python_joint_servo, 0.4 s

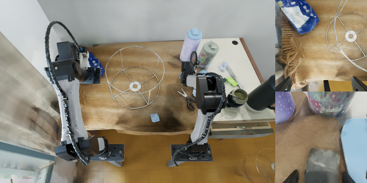R joints 1 116 63 2 25 28, 474 -292 17, 58 -41 -71, -59 -81 0, 67. L joints 12 77 99 -83 7 12, 278 270 311, 49 -2 -87, -2 -100 0, 93. Camera -127 36 914, 48 2 -88, 1 -100 -2
right.servo_j([0.019, 2.027, 1.096, 0.040, 0.440, 0.492])
right.gripper.move(0.067)
left.servo_j([0.217, 1.340, 1.723, -1.456, 0.121, 0.208])
left.gripper.move(0.093)

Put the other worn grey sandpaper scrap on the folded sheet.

right.servo_j([0.012, 2.034, 1.092, 0.003, 0.397, 0.505])
right.gripper.move(0.057)
